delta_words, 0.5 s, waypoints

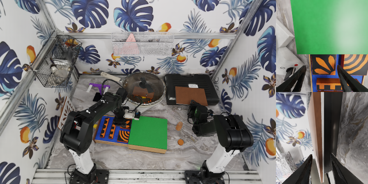R 371 816 549, 10 32 94, -4 95 -32, 45. L -71 815 421, 27 96 -1, -13 2 -99, 74. Camera 902, 1 78 62, 100 -1 0

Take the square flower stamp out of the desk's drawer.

R right 3 up 4 away 5 tipaway 0 close 12 L right 1 down 21 near 5 tipnear 1 cw 1 open 1
